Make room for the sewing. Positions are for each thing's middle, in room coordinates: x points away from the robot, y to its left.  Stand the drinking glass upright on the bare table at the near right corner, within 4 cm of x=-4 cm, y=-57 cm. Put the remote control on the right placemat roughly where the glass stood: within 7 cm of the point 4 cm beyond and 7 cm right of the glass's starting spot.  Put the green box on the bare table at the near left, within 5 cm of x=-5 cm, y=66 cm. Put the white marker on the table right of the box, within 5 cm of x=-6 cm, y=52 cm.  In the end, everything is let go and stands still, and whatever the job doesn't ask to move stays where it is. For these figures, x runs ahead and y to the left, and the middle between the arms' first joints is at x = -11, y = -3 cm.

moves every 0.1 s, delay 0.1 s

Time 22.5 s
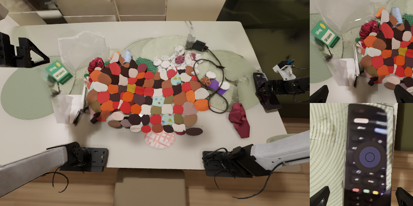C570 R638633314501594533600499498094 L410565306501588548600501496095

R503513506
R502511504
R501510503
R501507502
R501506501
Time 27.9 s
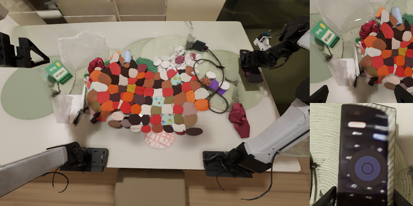C570 R619627347504595531599500488073 L410565306501588548600501496094

R502513510502503498490
R500514507
R499516504
R500518502
R500519502
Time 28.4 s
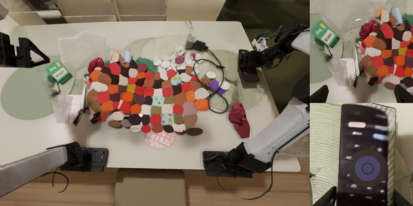C570 R619630349506594533599499486073 L410565306501588548600501496094

R500517502
R500516502
R499516502
R499515502
R499513501
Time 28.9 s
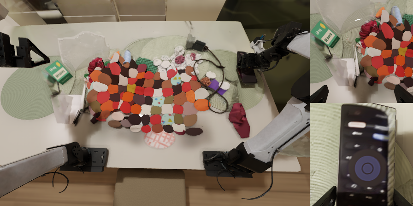C570 R619634349506594533599499486073 L410565306501588548600501496094

R499510501
R499509501
R499508501
R499508501
R499508500
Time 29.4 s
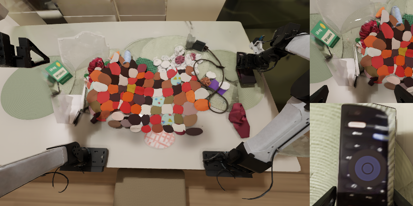C570 R619635349506594533599499485073 L410565306501588548600501496094

R499505500
R500502500
hold
hold
hold
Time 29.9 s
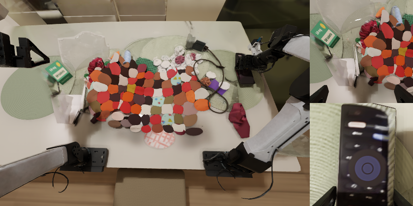C570 R619636349506594532599498485073 L410565306501588548600501496094

hold
R500499500500500500523
R500500500500500500523
R500500500500500500516
hold
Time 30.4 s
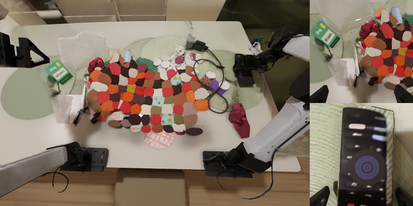C570 R619636350506594533599498485094 L410565306501588548600501496094

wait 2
R499493496
R499486494
R499471488
R498455482
R499440479
R499433478
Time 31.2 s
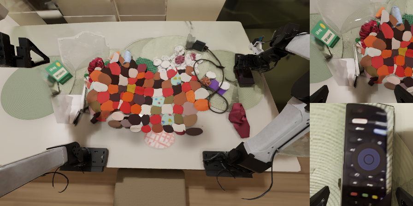C570 R618629347506595531599499485094 L410565306501588548600501496094

R499444481
R501457483
R501473487
R501482490
R502484495
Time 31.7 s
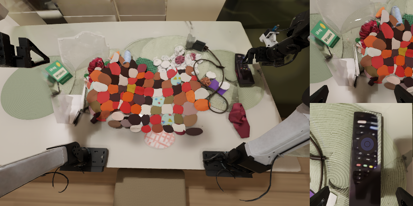C570 R617618342506595531599499485094 L410565306501588548600501496094

R503483497
R503483498
R503483499503499499500
R502487501
R500493502
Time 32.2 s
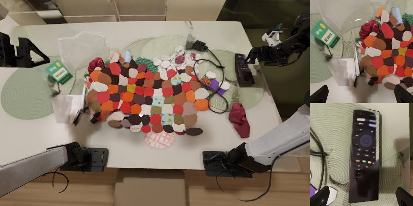C570 R618614341507594532599498485094 L410565306501588548600501496094

hold
R498503499
R499503500
R499503500
R500503500
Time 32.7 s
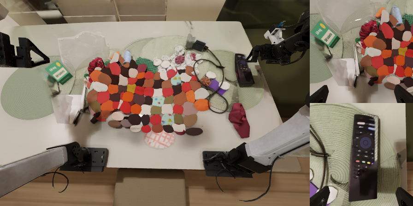C570 R618613341506594533599498486094 L410565306501588548600501496094

R500503500
R500503500
R500503500
R500503500
R500503500
R500503500 L494507504500497500500
R500503500 L488514509500494500500
R500503500 L481524515500490500500
R500503500 L474528520501486500500
R500503500 L471529524502484500500
R500503500 L469529527502483500500
R500503500 L468530528503482501500
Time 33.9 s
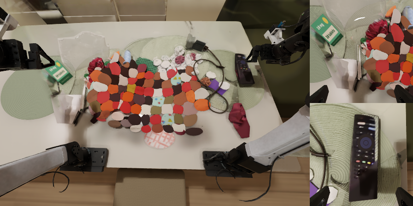C570 R618613341506594533599498486094 L403577312497589545600499509094

R500503500 L468530528503482501500
R500503500 L474522522503486501500
R500502500 L473521523503486501500
R500502500 L472523523503485501500
R500502500 L469530524502483501500
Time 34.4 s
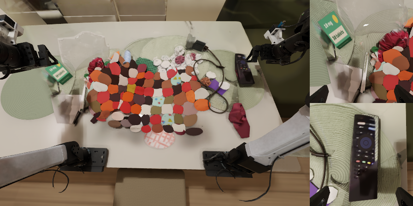C570 R618613341506594533599498486094 L394587320489589545597499526094

R500502500 L474525518501485501500
L474524519502485501500
L472524520502484502500
L468530522502483501500
L473527516501485501500
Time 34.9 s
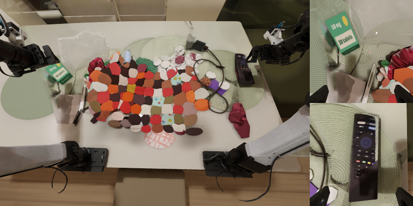C570 R618613341506594533599498486094 L386597328482589543591499541094

L473527516501485501500
L472525518502484502500
L468530521501483502500
L472525516501485501500
L473520516502485502500
